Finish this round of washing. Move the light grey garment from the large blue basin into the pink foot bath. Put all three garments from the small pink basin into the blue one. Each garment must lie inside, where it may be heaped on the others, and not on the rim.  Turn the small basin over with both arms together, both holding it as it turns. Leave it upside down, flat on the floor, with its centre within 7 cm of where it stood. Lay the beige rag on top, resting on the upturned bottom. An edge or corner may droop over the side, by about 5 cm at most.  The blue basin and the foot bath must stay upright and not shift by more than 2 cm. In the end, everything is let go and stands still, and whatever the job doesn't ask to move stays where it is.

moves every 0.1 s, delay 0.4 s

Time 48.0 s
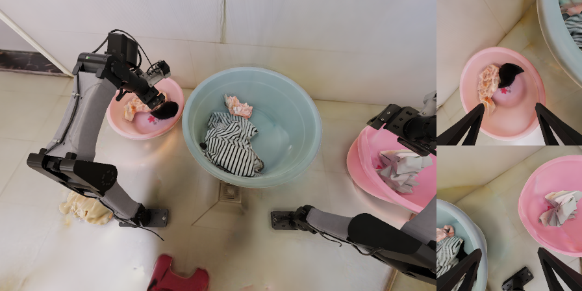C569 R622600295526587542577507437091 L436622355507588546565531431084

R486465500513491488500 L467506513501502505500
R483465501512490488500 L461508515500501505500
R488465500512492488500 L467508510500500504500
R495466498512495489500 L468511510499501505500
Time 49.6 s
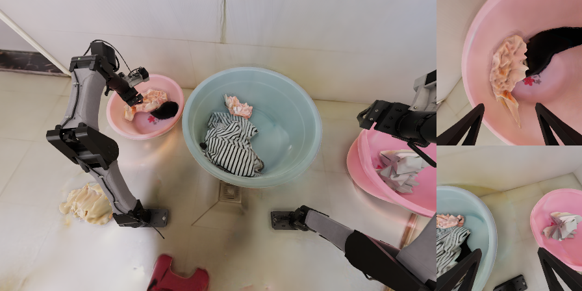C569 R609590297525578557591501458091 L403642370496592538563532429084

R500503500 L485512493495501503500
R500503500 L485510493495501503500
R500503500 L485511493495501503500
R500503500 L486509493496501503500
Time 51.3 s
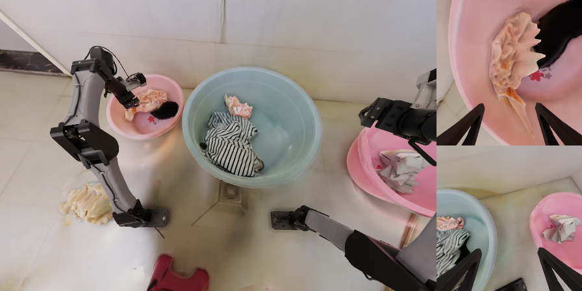C569 R609589298526576559591501458091 L395649371493594534560531427084

L501496501
L501496501
L501496501
L501496501
L500496501
L500496501
L500496501
L500496501
L500496501
L500496501
L500496501
L500497501
L502500503501501496500
L504505504502502491500
L509513507502503485500
L511522509502504479500
L513529511502505476500
L515536514502506473500
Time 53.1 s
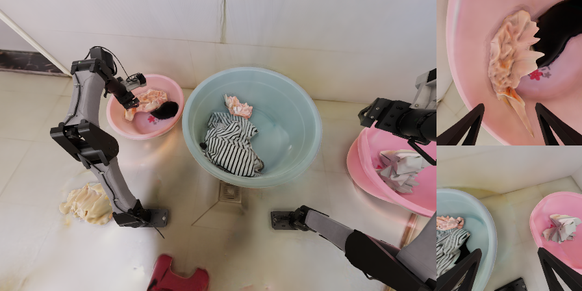C569 R609589298526577558591501458091 L396649370493594533560530426084

L519546517501507472500
L522554518500508472500
L523556519500507478500
L523553520502505484500
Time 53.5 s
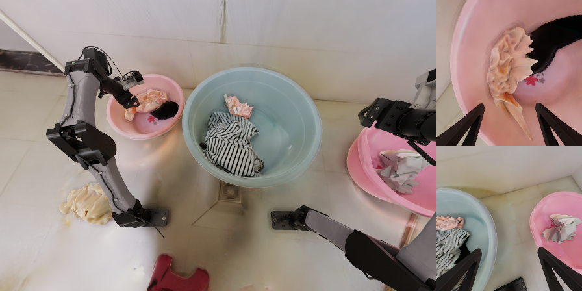C569 R609589298526577558591501458091 L398648371508593537563523426084

L520550516502504489500
L517552510501503492500
L514553505500502493500
L514556498498502493500
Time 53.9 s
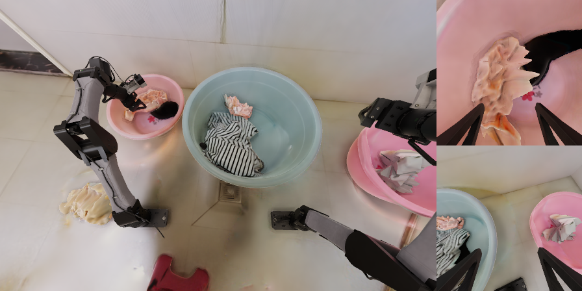C569 R609589298526577558591501458091 L402659375529589536564510424084

L515551493496502493500
L517546489493502492500
L518542485490502492500
L518539483489502492500
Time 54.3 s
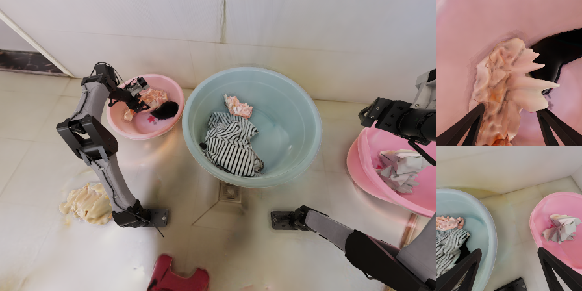C569 R609589298526577558591501458091 L402665379531586541563514424084

L518538482488502492460
L517536484489502492460
L517537482488502492460
L516542482487502494460
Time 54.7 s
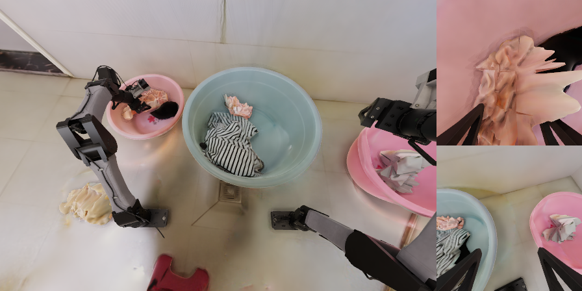C569 R609589298526577558591501458091 L402668381530584545563518424084

L517543482487502494461
L519545480485502494471
L518545480485502494471
L518545480486502494471
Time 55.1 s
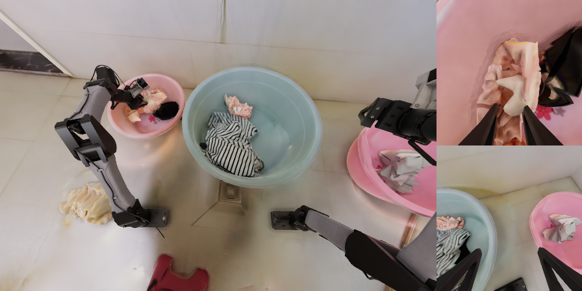C569 R609589298526577558591501458091 L402666382532582548563519425035

L518545480486502494490
L518545480485502494490
L517532480486502494490
L515520480487502494490
